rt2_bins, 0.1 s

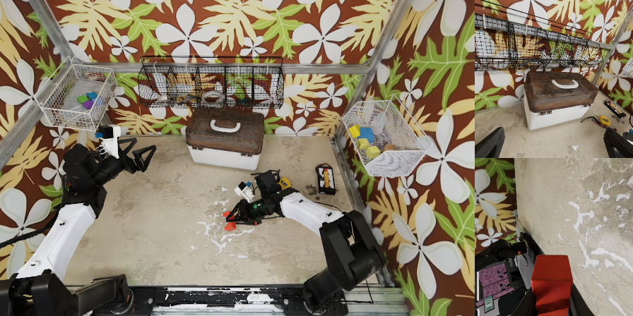R 229 -39 124, -12 82 -55, 13 -54 -83, 29. L 385 240 339, 82 -56 -9, -53 -81 24, 95. Camera -108 -60 898, 62 0 -78, 0 -100 0

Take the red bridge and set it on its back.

0 129 128 129 133 130 127 255 124 121 120 129 127 120 0
